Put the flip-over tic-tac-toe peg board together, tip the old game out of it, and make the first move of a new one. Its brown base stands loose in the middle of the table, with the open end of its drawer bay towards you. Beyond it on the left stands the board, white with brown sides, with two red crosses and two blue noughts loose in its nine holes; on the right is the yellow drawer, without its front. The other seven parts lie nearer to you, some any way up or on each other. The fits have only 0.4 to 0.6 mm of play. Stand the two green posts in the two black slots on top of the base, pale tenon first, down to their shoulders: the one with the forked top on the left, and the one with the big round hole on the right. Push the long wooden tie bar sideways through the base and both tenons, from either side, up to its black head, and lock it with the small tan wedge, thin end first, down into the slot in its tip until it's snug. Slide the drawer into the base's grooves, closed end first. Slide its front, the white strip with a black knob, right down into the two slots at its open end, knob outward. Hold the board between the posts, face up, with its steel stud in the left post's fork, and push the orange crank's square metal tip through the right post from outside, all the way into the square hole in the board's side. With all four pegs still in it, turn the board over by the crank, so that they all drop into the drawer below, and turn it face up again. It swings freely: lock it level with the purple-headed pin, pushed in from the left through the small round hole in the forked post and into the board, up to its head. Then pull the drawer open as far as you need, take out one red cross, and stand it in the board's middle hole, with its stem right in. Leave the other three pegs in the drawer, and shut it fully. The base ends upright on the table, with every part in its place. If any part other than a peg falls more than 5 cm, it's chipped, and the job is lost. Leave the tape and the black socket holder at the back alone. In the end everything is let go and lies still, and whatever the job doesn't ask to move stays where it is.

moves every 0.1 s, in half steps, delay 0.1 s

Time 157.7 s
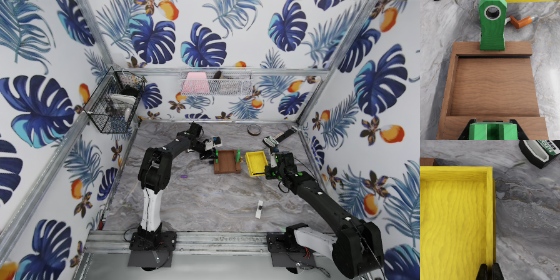C551 R569689364493576564600502508006 L506702390577563505507500400030

R488484435498512500494
R482494429498514500494
R469494414498512500494
R486492437500514500494
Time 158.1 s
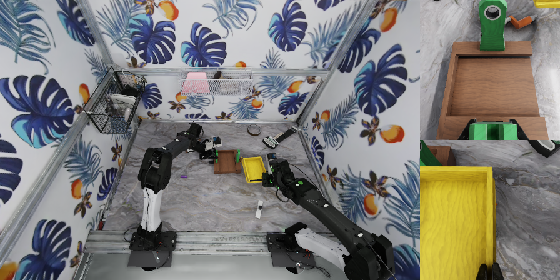C551 R563687353493576564600502508006 L506702390577563505507500400030

R492496443500520498494
R488504441500522498494
R470504428500518498494
R487500449502518500494
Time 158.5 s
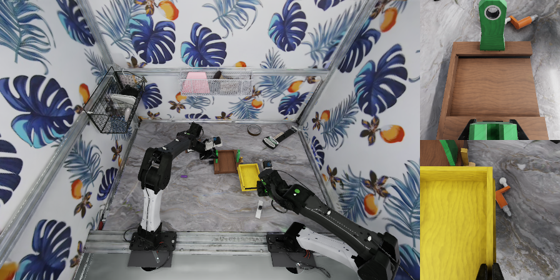C551 R556688343494577564600503507006 L507702390577563505507500400030

R488506461502524498494
R480510467504526498494
R456514459506522498494
R449516477508522503494
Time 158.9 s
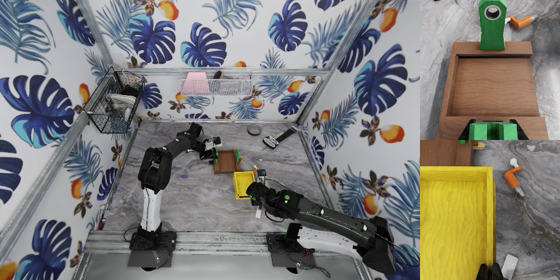C551 R550692334498579562600500503006 L507702390577563505507500400030

R448516499510524505494
R447512515513524509494
R444514533513518509494
R447510543513512511494
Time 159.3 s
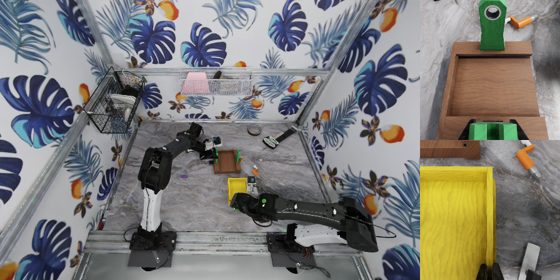C551 R542701332506580560600497495006 L507702390577563505507500400030

R455504549513510511494
R461498550513508509494
R470488538512504507494
R478486535512502505494
